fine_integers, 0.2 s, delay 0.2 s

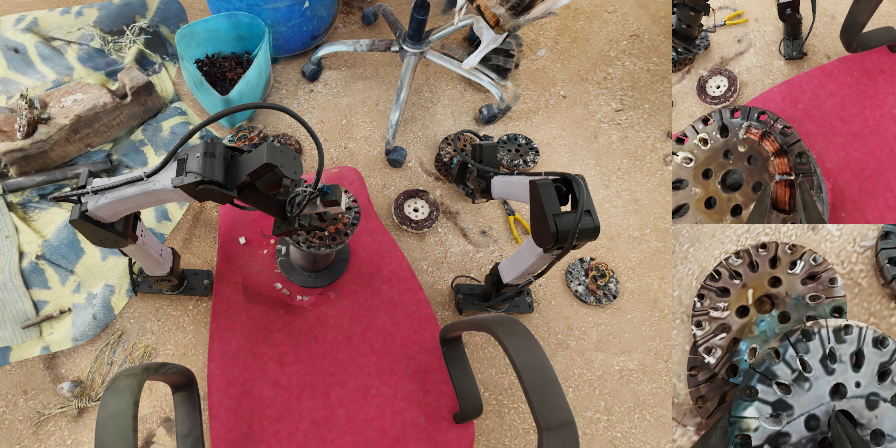R 374 -377 46, 65 -4 -75, -19 -97 -12, 60. L 35 22 352, -1 -68 -73, -100 4 -3, 15. Camera -294 -22 1043, 43 2 -90, 5 -100 0
37389,-37660,4638,-28841,3483,-10840,5964,3490,2160,35245,17444,-18334,7130,1472

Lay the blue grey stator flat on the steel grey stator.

39230,-37498,8629,-28113,3556,-12285,2106,3435,1614,36446,17168,-18061,7493,0
